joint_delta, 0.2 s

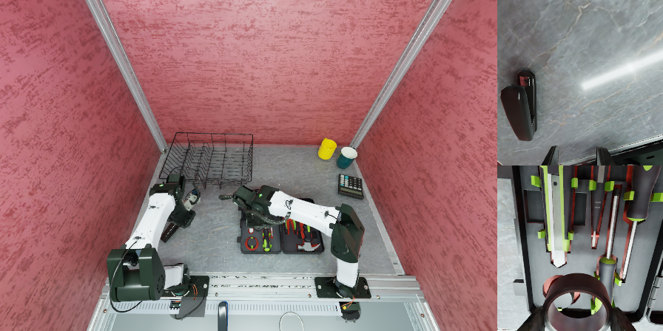R joints 59 110 94 -70 5 57, 210 14 109, 10 1 -99, 4 -100 0, 50. L joints 3 75 58 -72 0 28, 208 314 115, 0 1 -100, -42 -91 -1, 28. Camera -113 58 898, 62 0 -78, 1 -100 1

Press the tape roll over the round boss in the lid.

R566480487508522585459 L500500500500500500501
